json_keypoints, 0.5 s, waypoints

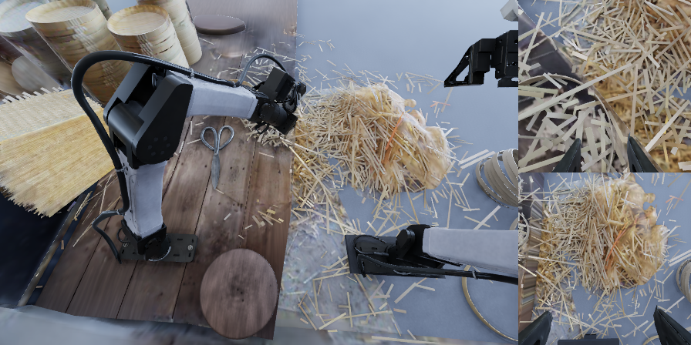R 274 -359 321, 50 -2 -86, -1 -100 1, 92. L 412 -39 56, 48 -43 -77, -69 -73 -2, 40. Camera -68 20 573, 48 5 -88, 5 -100 -3
{"right": {"points": [213.7, -356.7, 424.9, 274.8, -302.9, 320.5, 273.1, -414.7, 321.8]}, "left": {"points": [355.0, 12.8, 148.3, 391.5, -60.6, 55.6, 433.1, -16.7, 56.9]}}

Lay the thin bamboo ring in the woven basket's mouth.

{"right": {"points": [213.7, -356.6, 425.1, 274.9, -302.9, 320.8, 273.2, -414.7, 322.1]}, "left": {"points": [350.2, 12.6, 91.0, 384.6, -61.5, -2.0, 426.5, -18.5, -1.3]}}
